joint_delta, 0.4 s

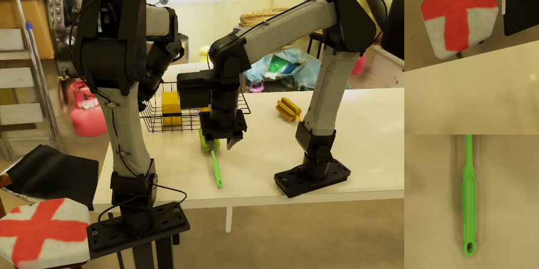R joints 78 85 61 -68 15 93, 92 -4 113, 24 -8 -97, -25 -97 1, 40. L joints -32 84 70 -78 -32 -92, 248 181 175, 26 47 -85, 87 -50 -2, 77. Camera -505 286 557, 79 -32 -53, -37 -93 0

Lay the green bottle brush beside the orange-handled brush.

R438531424620500436499 L500500500500500500501
